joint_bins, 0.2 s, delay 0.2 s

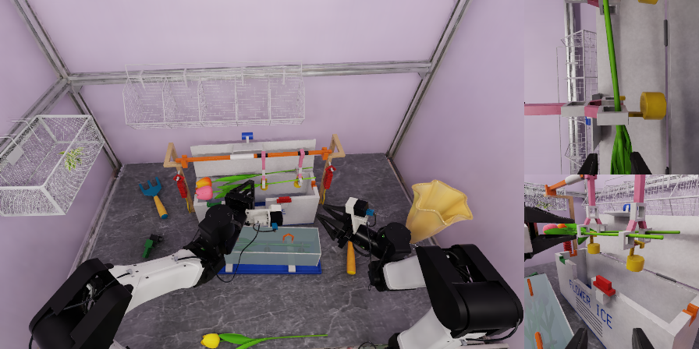R joints 0 95 21 82 -52 6, 344 -177 187, 62 78 9, 78 -62 0, 35. L joints -41 94 49 45 -19 91, 402 23 241, 92 -39 -2, -1 3 -100, 26. Camera -62 11 809, 67 -3 -74, -5 -100 -1

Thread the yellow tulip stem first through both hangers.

128 128 128 128 128 128 100 124 119 138 93 129 113 71
